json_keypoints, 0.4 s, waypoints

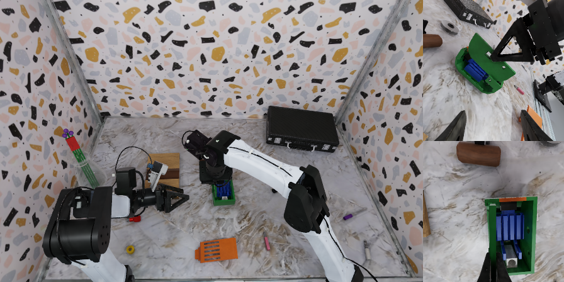R 342 45 114, 27 -3 -96, 2 -100 4, 6. L 288 155 98, 26 -95 -18, -68 -31 66, 64. Camera -136 88 848, 66 -4 -75, -2 -100 3
{"right": {"points": [308.9, 48.6, 229.5, 341.3, 57.6, 113.6, 341.7, 31.8, 114.6]}, "left": {"points": [257.0, 268.8, 119.9, 258.8, 141.8, 125.5, 316.5, 168.2, 69.9]}}

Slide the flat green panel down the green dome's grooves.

{"right": {"points": [309.7, 49.1, 225.2, 341.5, 55.1, 109.2, 341.9, 35.1, 110.0]}, "left": {"points": [257.1, 268.8, 119.9, 258.7, 141.7, 125.9, 316.9, 168.2, 70.0]}}
